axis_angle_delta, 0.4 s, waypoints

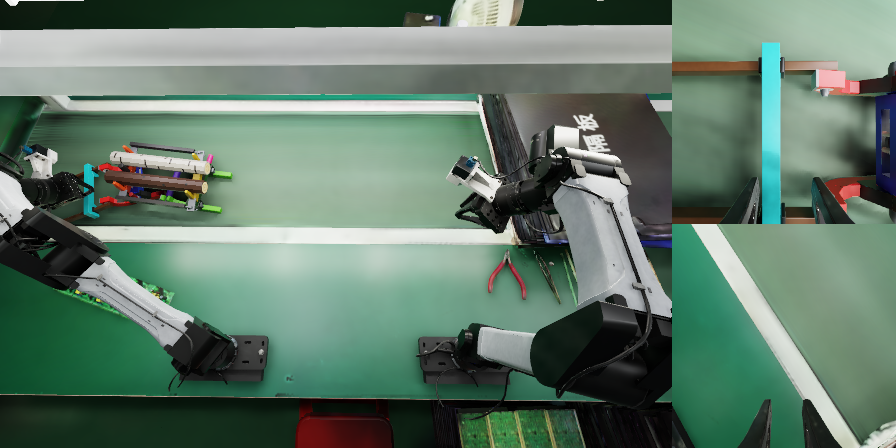R 279 -253 181, 21 44 -88, 84 -54 -7, 24. L 388 689 64, 46 -2 -89, 31 -93 18, 39. Camera 3 5 773, 38 2 -92, 1 -100 -2

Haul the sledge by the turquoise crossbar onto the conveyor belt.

right position: 0.0 0.0 0.0; gripper: 2.4
left position: -2.4 -0.1 8.5; rotation: 0.83 -0.54 0.08 3.5; gripper: 4.0
